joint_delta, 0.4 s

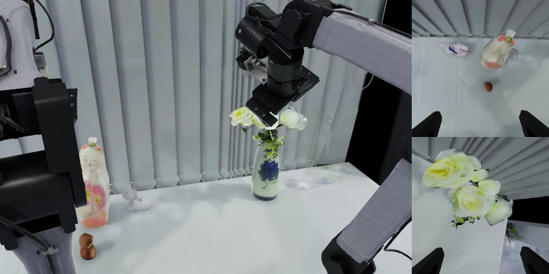R joints 27 71 89 -80 35 -5, 266 -200 315, 59 -33 -74, 21 -82 54, 92. L joints 12 77 99 -83 7 10, 281 271 315, 48 -1 -88, 0 -100 1, 92. Camera -334 133 560, 87 -24 -43, -27 -96 0

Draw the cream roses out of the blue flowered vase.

R642554447547721531500
